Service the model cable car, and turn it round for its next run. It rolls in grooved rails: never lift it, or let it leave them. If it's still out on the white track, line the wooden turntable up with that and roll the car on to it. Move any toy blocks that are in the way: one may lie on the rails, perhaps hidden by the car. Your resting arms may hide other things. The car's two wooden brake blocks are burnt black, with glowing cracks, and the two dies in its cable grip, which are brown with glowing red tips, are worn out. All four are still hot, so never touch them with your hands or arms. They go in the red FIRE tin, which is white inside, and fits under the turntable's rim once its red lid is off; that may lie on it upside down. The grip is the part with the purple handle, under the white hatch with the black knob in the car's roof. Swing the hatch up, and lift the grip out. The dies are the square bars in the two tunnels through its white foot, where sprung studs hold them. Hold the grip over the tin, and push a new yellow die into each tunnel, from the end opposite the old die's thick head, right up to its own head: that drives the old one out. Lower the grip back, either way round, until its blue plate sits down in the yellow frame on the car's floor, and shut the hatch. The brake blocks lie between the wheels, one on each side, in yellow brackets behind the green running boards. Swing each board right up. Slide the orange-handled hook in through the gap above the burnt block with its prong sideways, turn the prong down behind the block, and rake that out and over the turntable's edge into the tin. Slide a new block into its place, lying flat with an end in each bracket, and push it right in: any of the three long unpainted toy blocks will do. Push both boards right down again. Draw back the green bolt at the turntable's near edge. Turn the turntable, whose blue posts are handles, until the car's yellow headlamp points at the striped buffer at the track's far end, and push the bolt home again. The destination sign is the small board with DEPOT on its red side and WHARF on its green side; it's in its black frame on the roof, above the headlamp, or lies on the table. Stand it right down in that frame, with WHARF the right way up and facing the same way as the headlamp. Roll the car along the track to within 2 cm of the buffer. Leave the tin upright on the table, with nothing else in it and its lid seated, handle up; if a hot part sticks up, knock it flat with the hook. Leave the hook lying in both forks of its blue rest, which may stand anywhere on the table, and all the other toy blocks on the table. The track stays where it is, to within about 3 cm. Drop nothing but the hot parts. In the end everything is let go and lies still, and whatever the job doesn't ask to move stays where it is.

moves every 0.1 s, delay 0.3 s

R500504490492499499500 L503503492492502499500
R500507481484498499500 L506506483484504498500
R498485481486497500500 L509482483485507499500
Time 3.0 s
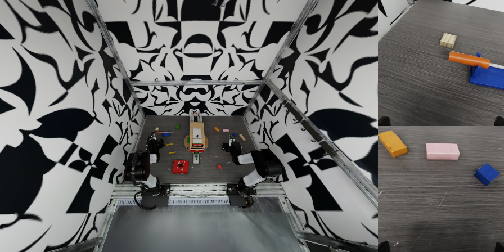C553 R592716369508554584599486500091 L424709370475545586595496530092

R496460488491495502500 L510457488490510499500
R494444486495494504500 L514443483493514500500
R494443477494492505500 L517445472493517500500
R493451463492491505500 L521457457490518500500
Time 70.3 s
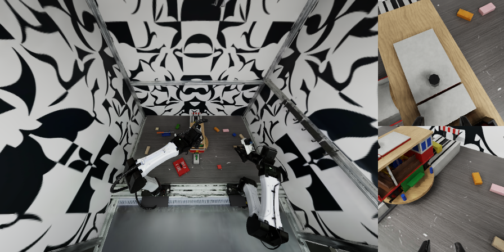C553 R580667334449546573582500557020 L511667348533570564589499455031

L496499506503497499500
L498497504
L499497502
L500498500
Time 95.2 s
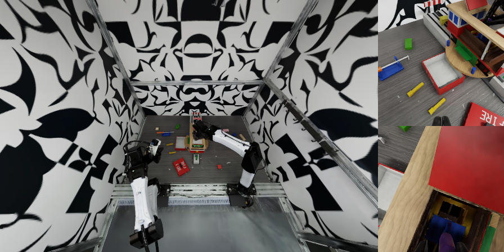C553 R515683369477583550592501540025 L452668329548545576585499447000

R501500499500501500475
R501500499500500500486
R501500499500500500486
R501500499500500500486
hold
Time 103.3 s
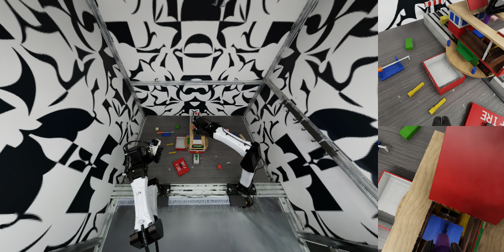C553 R515677371477583551592501540014 L452667329547545576585499447000

hold
hold
hold
hold
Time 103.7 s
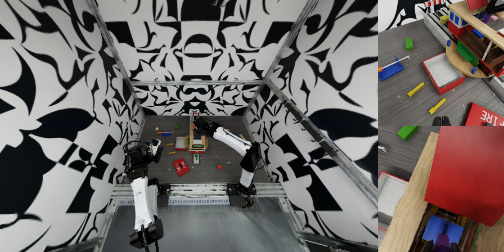C553 R515677371477583551592501540014 L452667329547545576585499447000

hold
R499500497
R498499496
R498498497
R498496498
R499495498
R499495499
R499495499
R499495499
R499495499
R499495499
R498496499
R499499499
R499501499
R499502499
R499503499
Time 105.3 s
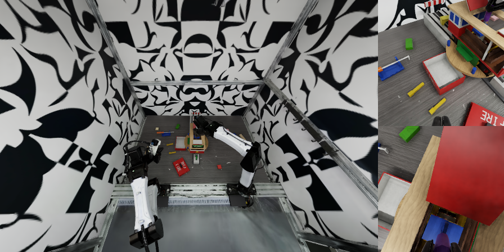C553 R515675371476583551592501540014 L452667329547545576585499447000

R499502500
hold
hold
hold
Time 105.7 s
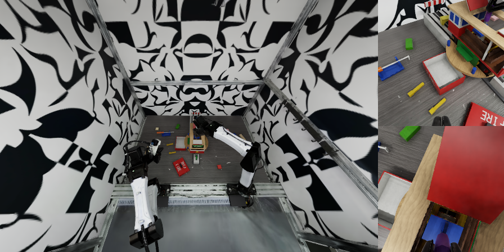C553 R515675371477583551592501540014 L452667329547545576585499447000

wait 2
R501498499
R502496497499500499490
R502493497
R502490498
R502490499
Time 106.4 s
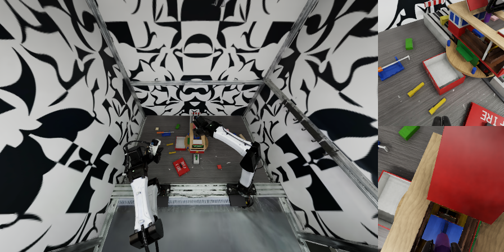C553 R515675371477583551592501540014 L452667329547545576585499447000

R501491499
R501492499500500500490
R501493499
R500494499
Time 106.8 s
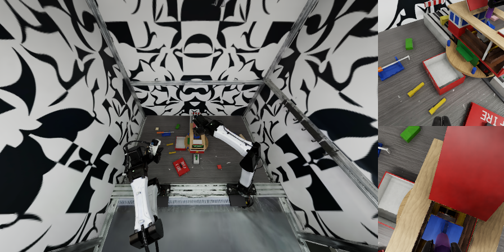C553 R515672370477583551592501540014 L452667329547545576585499447000

R500492500
R500495500
hold
hold
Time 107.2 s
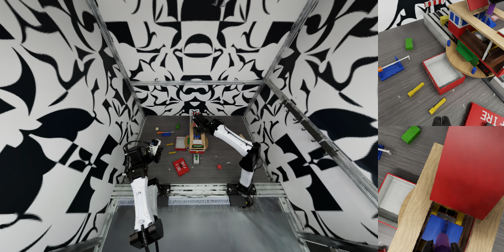C553 R515669370477583551592501540014 L452667329547545576585499447000

hold
R501499498
R503497497
R503494496499499499490
R504492496
R504488496
R504488497
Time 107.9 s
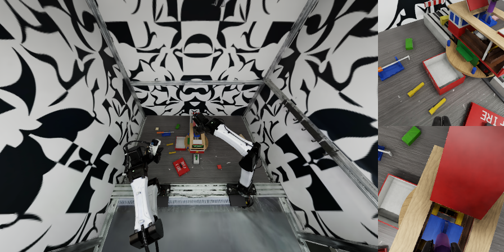C553 R515668370477583551592501540014 L452667329547545576585499447000

R503485498
R502482499500499499490
R503482497501499500490
R506483493501499499490
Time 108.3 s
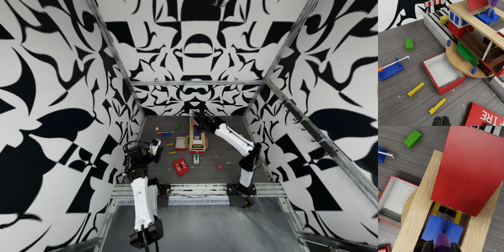C553 R515664370477582552592501540014 L452667329547545576585499447000

R507482492502500499490
R507476492504500500490
R507474493505500501490
R508472493506500501490
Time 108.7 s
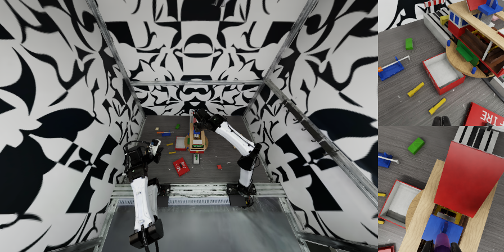C553 R515658370475581553592502540014 L452667329547545576585499447000

R508471494506500501490
R508470494506500502490
R509475495505501502490
R509483496504501501490
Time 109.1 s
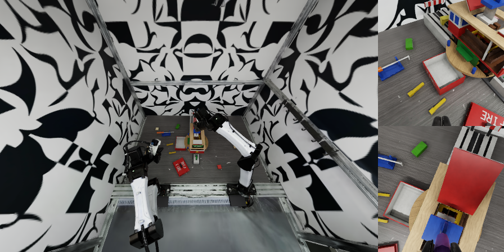C553 R514653369474580554591502541014 L452667329547545576585499447000

R510487497503501500490
R509487497503501500490
R509486497503501501490
R508486497503501501490
